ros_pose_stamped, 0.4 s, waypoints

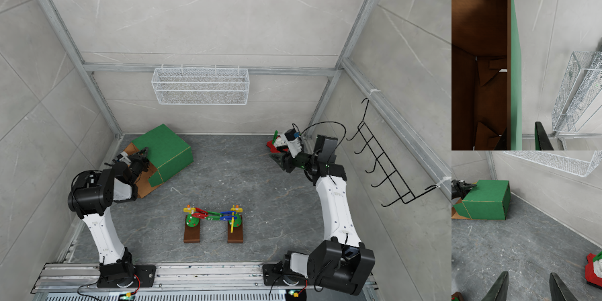R 358 -251 299, 65 65 -38, 71 -71 0, 40. L 504 317 134, 97 -26 3, -3 0 100, 23. Camera -124 -42 876, 65 -2 -76, -1 -100 2
right_pose: {position: {x: 0.3583, y: -0.2511, z: 0.2994}, orientation: {x: -0.768, y: -0.318, z: -0.514, w: 0.213}}
right_gripper: {position: 0.0403}
left_pose: {position: {x: 0.5041, y: 0.3173, z: 0.1336}, orientation: {x: 0.554, y: 0.423, z: 0.437, w: 0.568}}
left_gripper: {position: 0.0226}

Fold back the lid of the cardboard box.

right_pose: {position: {x: 0.3583, y: -0.2511, z: 0.2995}, orientation: {x: -0.768, y: -0.318, z: -0.513, w: 0.212}}
right_gripper: {position: 0.0400}
left_pose: {position: {x: 0.5066, y: 0.3167, z: 0.1257}, orientation: {x: 0.559, y: 0.430, z: 0.430, w: 0.563}}
left_gripper: {position: 0.0086}
